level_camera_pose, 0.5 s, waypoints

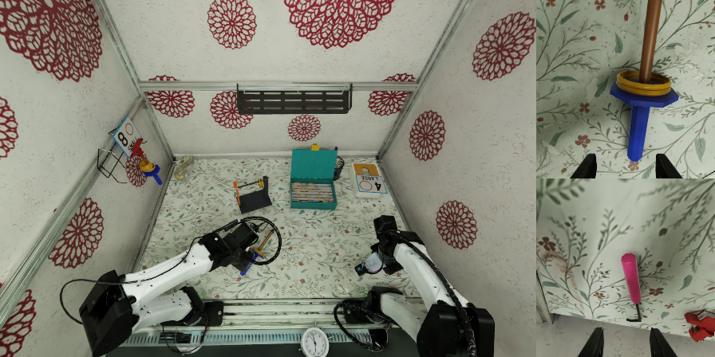R 430 811 278, 37 93 7, -31 5 95, 34. L -87 793 292, 18 94 29, 84 1 -55, 43. Camera 885, 0 77 64, 100 0 0
R608703319537593507469505595034 L478698323518594529584501445043

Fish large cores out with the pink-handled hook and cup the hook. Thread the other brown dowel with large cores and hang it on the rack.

R608703319537592507469505595034 L479700320520594527580500440044
